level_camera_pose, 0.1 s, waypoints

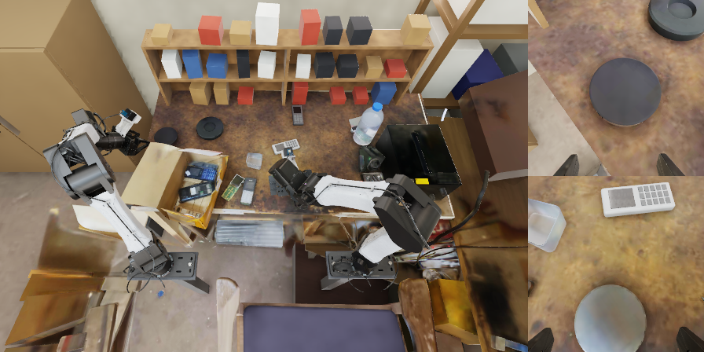R 85 844 439, -9 77 63, 99 -2 17, 95. L -449 841 599, 47 69 55, 77 -2 -64, 60. Camera 918, 0 88 47, 100 0 0
R521711360491577563599498517095 L388710400547569555577498436060

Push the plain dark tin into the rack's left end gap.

R519715360491575566599499515095 L390714401550567555575498434060
